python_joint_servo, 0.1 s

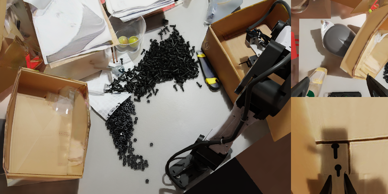R joints -70 110 75 -54 -3 -56, 130 -554 38, 6 0 -100, -23 -97 -2, 17. L joints 13 77 97 -86 7 12, 269 274 304, 43 -2 -90, -1 -100 2, 92. Camera -14 -18 932, 29 -19 -94, -55 -84 0
right.servo_j([-1.217, 1.924, 1.309, -0.944, -0.047, -0.973])
right.gripper.move(0.017)
left.servo_j([0.227, 1.350, 1.700, -1.495, 0.126, 0.216])
left.gripper.move(0.092)

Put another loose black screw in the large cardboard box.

right.servo_j([-1.206, 1.856, 1.408, -1.108, -0.046, -0.960])
